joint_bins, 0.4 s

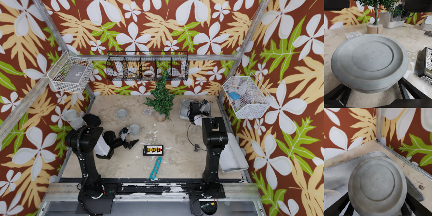R joints 4 121 72 10 40 26, 526 -376 68, 63 -60 -50, -67 -74 3, 77. L joints -6 117 23 69 41 16, 344 150 18, 59 -73 -34, -78 -63 2, 90. Camera -119 -57 906, 63 0 -78, -1 -100 0

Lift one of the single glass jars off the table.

125 136 136 130 126 126 169 124 133 132 130 125 126 254
